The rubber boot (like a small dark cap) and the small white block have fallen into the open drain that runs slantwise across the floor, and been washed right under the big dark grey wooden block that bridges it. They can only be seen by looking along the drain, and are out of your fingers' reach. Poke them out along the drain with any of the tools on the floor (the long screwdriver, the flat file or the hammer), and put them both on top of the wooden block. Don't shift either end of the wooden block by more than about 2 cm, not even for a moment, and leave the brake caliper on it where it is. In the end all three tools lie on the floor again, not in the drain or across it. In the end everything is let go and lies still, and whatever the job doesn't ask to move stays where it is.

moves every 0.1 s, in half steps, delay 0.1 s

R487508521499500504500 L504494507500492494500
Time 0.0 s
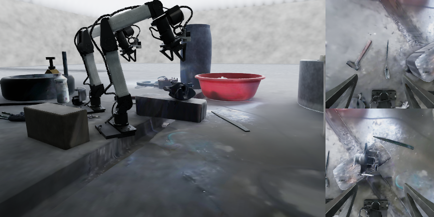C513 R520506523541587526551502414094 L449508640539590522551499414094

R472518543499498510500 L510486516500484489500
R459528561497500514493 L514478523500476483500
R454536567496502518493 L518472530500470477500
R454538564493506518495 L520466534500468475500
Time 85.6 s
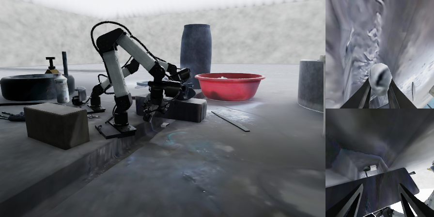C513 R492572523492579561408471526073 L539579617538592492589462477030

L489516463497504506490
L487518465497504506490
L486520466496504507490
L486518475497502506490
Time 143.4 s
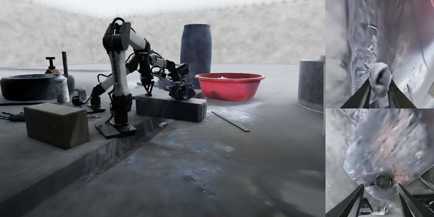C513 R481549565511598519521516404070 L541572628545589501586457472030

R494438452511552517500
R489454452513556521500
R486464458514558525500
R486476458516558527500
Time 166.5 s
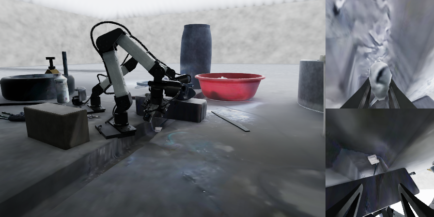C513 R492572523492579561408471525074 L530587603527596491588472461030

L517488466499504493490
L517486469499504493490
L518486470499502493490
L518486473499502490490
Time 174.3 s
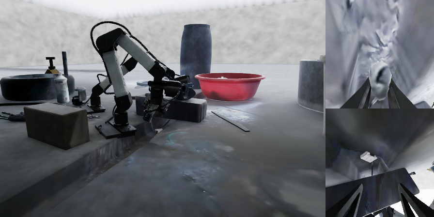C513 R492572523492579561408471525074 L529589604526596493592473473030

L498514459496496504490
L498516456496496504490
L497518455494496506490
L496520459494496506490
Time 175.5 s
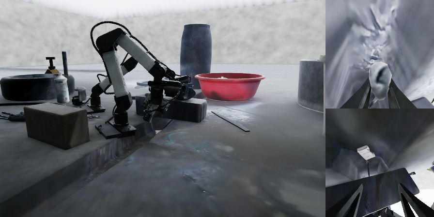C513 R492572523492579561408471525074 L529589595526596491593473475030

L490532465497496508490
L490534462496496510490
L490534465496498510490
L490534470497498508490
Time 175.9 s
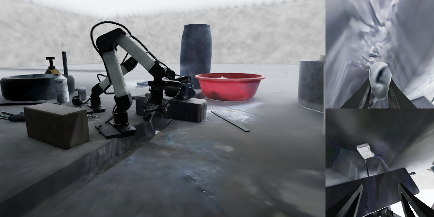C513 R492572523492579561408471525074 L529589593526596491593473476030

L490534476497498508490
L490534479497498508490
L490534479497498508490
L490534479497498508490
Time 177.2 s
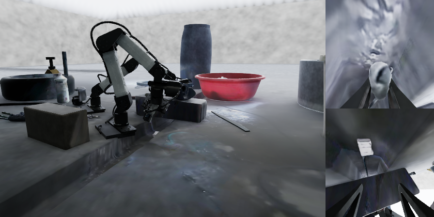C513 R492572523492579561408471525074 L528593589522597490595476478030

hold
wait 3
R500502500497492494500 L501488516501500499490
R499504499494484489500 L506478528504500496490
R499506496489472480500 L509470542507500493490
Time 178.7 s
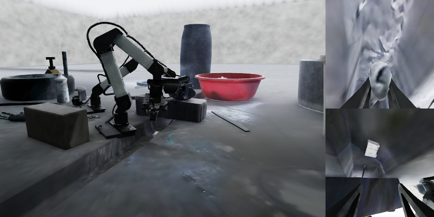C513 R490573522491587549400492496074 L531588610528596496594472482030

R504514490483466475500 L516442592508496486490
R506514491483468475500 L512450582508496489490
R507516490484468473500 L510452583508496489490
R507518490484466473500 L509454585508496489490
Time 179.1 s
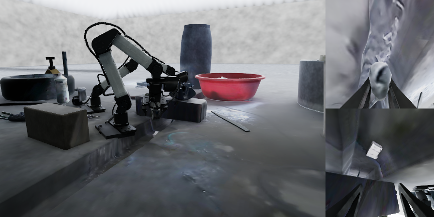C513 R489573522492590543401499483074 L533583622533594499593467485030

R507518490484468473500 L507462575508496489490
R510516490484466473500 L506464579507494487490
R511518491484464470500 L506464582506494489490
R513516493484468473500 L512462573506494486490
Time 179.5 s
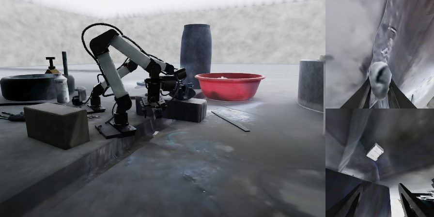C513 R488575521494593537406507466074 L533579635537593503593464489030

R513518493483468472500 L513454578506494483490
R514516491484466470500 L507458575503494483490
R516516493486470472500 L509458568501496484490
R516516493484468470500 L510458566503496483490
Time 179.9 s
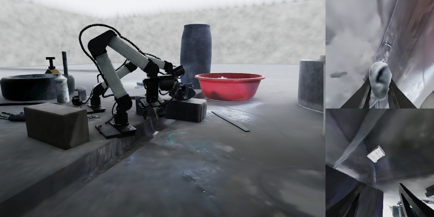C513 R487576520497595532413513452074 L534573647542590508591458494030

R518516496483468472500 L510464555501496484490
R518516496484468473500 L507474544501498487490
R521512496489478477500 L510482524500502489490
R521514496487474473500 L511486511500504492490
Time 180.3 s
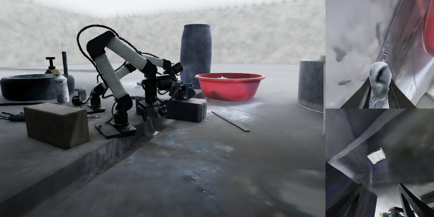C513 R487578520499596527421516441074 L534569655545588512589455497030

R521516499483466469500 L511488503499504493490
R521520501480458466500 L513488501499506493490
R525520503479456465500 L511490500499506493490
R530520501479456465500 L510490501499504493490
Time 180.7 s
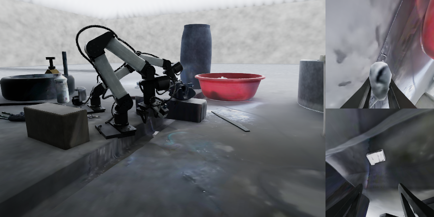C513 R485581520503598519435517425074 L534569656546588511589454496030

R533516504479454462500 L508492503500504494490
R534516506479454462500 L507492504
R534516506479454462500 L506492506
R535514507480460463500 L506492506
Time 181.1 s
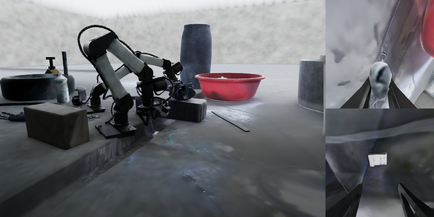C513 R486583521509599513454515412074 L534569655547588510588454495030

R535510507483464466500 L507492504
R534506506489476472500 L507492504
R531504503493486479500 L508494503
R527504501494494483500 L507494501
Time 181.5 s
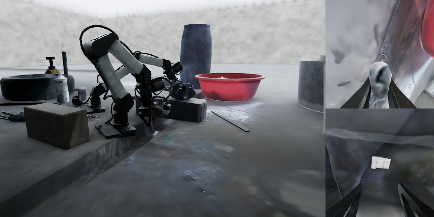C513 R487584522516598508471513405074 L535569656547588510588453495030

R524504501496496484500 L504494501
R521504501497496486500 L504496501
R520504503499496487500
R517502503499496490500
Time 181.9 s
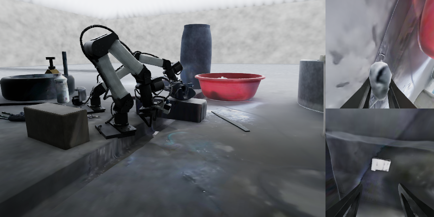C513 R488585521519598507472513405074 L535568656548587510588452495030

R516500504500498492500
R510500504
R504500501
hold
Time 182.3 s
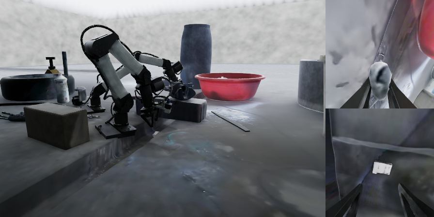C513 R490585522523597507474513404074 L535568656549587510587452495030

hold
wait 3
R504520499499500501500
R510540499497498503500
R510536499
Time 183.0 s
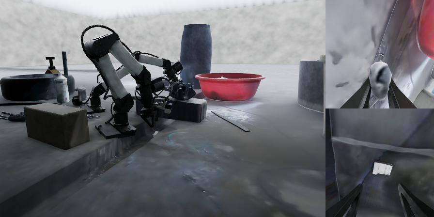C513 R490586522523597507475513404074 L536568656549587510587452495030

R517534503
R524524507506498494500
R525524508506498494500
R520524508
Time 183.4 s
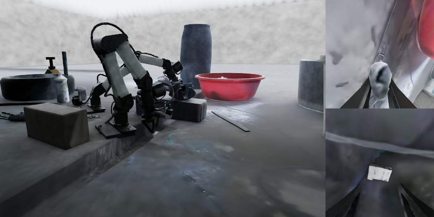C513 R491593521520598504476509403074 L536568656549587510587452495030

R518520510
R517516508
R514510506
R513510507
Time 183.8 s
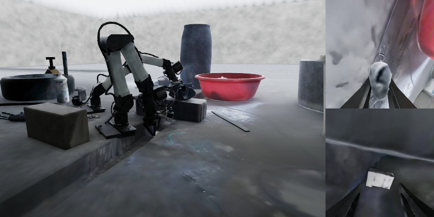C513 R493597521521598505477510403074 L536568656549587510587452495030

R511512506
R507516504
R507512504
R506506506
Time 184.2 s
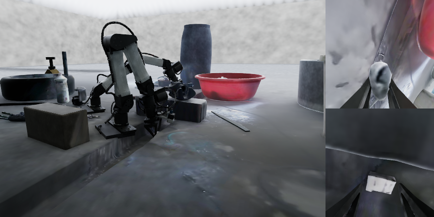C513 R493599521522597505478510403074 L536568656549587510587452495030

R506502506
R503502503
hold
hold
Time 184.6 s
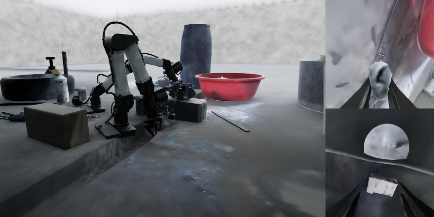C513 R494599521523597506478511403074 L536568656549587510587452495030

hold
R497502503
hold
R499502501500502503495
R499502501500502503495
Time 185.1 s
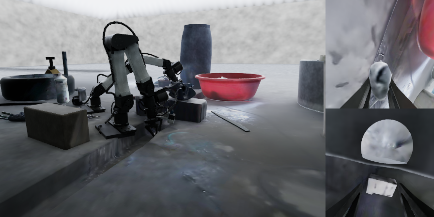C513 R494599521523597506477511403073 L536568656549587510587452495030

R499502501503502503493
R499500504503500503493
R500500506503500503493
R499500507503500503493
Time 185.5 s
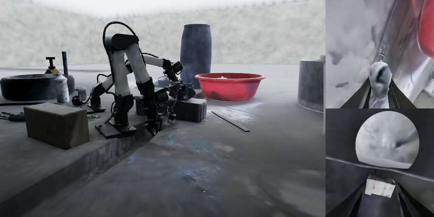C513 R494599520523597505476510403064 L536568656549587510587452495030

R499500507503500503493
R500500508504500501493
R500498508504500501493
R500498508504500501493
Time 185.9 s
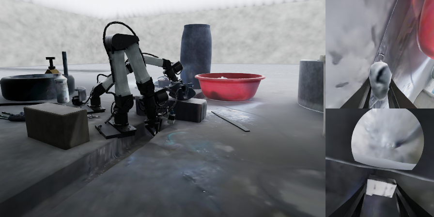C513 R494599520522597504476510403057 L536568656549587510587452495030

R500498508504500501495
R500498508504500501506
R500498508
R500498508
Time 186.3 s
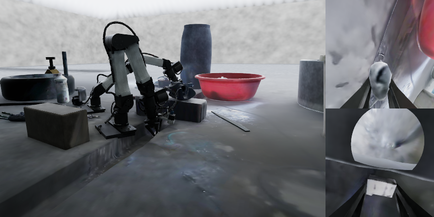C513 R494599520522597504476510403056 L535568656548587510587452495030

R500498508
R500498508
R500498508
R500498508
R500498506
R500500506
R500500506
R500500506
R500500503
R496482501
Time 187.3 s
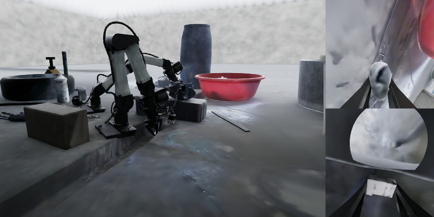C513 R494599521522597505476511404056 L535568656548587510588452495030

R489464500
R483442500
R480430486492500497500
R477454475484500499500
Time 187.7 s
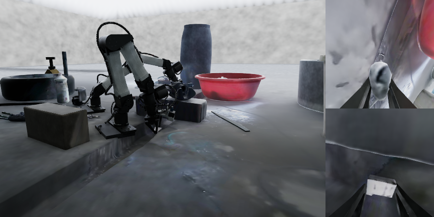C513 R494593525523596514477519405056 L535568656548587510588452495030

R477480463480502503500
R480500458477504503500
R489500463480502500500
R497498469482502496500
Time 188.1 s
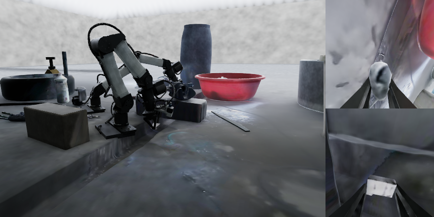C513 R492589525520597513476518405056 L535568656548587510588452495030

R500496472483502494500
R503496475486502494500
R508496477487502493500
R511496480489502492500
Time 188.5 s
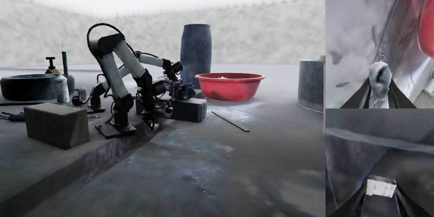C513 R490589524519598511476516404056 L535568656548587510588452495030

R511498486490502493500
R508498491494500494500
R506498497
hold
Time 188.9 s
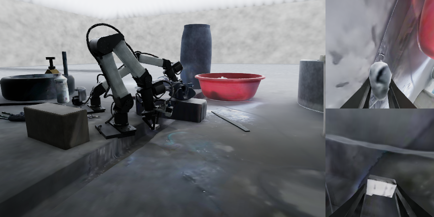C513 R491589521522597506476512404056 L535568656548587510588452495030

hold
hold
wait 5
R494478503 L480500511494488503490
R489456503 L463502523489476506490
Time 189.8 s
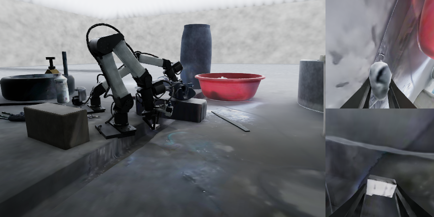C513 R491589521522597506476512404056 L535568656548587510588452495030

R480432503501498499500 L441504540486464509490
R472424497500498500500 L418502554483458511490
R469450486 L425494547487464510490
R462456485493502504500 L425470550490464507490
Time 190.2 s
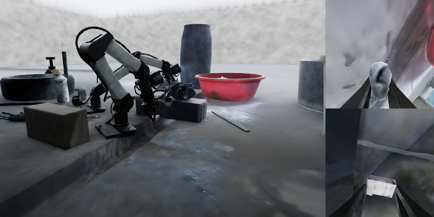C513 R491576525528595513482518403056 L529574660542590509590457511030

R458454489492500506500 L429450548493462504490
R466458492494500503500 L441444537496468501490
R473448499497498500500 L429446543496466504490
R472448503494496500500 L420454547493462507490
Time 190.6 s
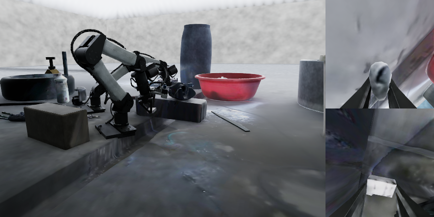C513 R486567527528595515487519403056 L520574668537592511587462530030

R475456503494496500500 L427460537493466507490
R482452513494494500500 L417464541493464507490
R483452517494492500500 L411466541493462510490
R486460517494492500500 L424462531494468509490
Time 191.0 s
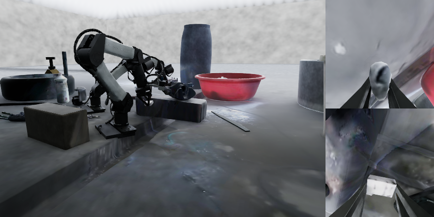C513 R483558530529594518496520402056 L512574674532594512583466544030

R493462530494490500500 L420460538494464509490
R496468535489488503500 L414460539493462507490
R497476534490490501500 L424460531494466506490
R503476545492486500500 L415460534494464509490
